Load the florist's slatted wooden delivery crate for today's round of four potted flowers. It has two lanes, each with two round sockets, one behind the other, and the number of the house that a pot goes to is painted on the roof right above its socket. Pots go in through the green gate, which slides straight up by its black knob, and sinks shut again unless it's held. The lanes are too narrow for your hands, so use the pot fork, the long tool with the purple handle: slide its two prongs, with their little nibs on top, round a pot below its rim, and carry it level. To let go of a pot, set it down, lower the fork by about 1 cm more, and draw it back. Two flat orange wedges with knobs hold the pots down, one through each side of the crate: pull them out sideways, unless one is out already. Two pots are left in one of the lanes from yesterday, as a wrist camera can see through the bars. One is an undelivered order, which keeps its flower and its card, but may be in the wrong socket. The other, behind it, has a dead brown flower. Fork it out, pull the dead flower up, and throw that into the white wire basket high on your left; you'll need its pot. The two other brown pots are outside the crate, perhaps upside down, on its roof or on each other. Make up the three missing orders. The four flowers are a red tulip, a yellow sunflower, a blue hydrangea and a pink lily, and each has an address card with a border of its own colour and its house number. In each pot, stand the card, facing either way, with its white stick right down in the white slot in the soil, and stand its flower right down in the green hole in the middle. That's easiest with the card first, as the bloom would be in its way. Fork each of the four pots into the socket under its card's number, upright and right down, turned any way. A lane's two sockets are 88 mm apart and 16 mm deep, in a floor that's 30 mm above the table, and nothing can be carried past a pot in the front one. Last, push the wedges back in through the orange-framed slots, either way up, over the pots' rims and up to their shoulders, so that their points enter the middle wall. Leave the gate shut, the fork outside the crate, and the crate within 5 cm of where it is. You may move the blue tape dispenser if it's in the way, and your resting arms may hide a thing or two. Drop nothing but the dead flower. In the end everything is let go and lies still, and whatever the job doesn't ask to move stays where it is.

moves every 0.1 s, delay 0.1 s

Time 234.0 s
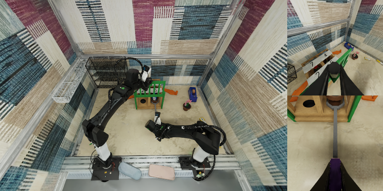C550 R524714353502572569600497499021 L511630394565536567572498431022

R497502499
R497503499
R497503499
R498503499
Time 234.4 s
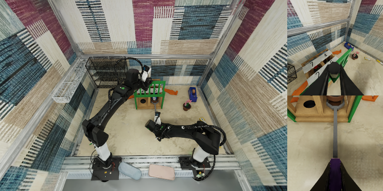C550 R523714353501572570600499499021 L511630394565536567572498431022

R500503499
R501503498
R501502499
hold
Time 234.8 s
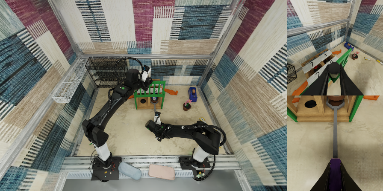C550 R523715353500572569600500500021 L511630394565536567572498431022

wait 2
R500496500500501501490
R500490501501501502490
R499487501502501503490
R499483501503501504490
R498479502503501506490
R498476502504501506490
R498477502504501506490
R498479502503501506490
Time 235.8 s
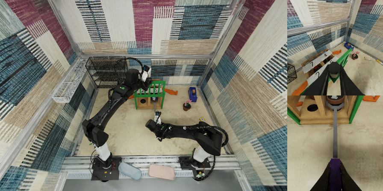C550 R522712353498571571600503500021 L511630394565536567572498431022

R498482502503501505490
R498482502503501505490
R498483502503501504490
R498484502503501504490
